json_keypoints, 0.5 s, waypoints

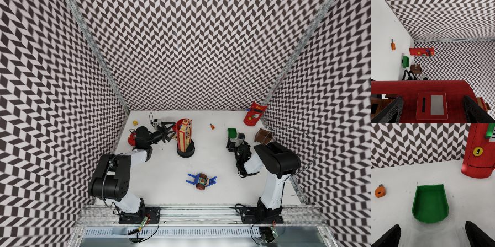R 422 -269 42, 96 -10 -26, -10 -99 0, 84. L 399 140 207, 52 -86 1, -1 0 100, 77. Camera -44 66 797, 63 1 -78, 0 -100 -1
{"right": {"points": [306.3, -256.6, 72.6, 427.1, -217.2, 42.2, 416.3, -320.2, 41.8]}, "left": {"points": [337.0, 242.3, 205.7, 399.0, 140.0, 255.0, 399.5, 139.5, 158.1]}}

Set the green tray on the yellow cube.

{"right": {"points": [310.1, -255.5, 68.2, 430.7, -214.6, 38.0, 420.7, -318.7, 38.0]}, "left": {"points": [336.4, 241.4, 205.9, 398.6, 139.0, 255.2, 399.5, 139.1, 157.5]}}
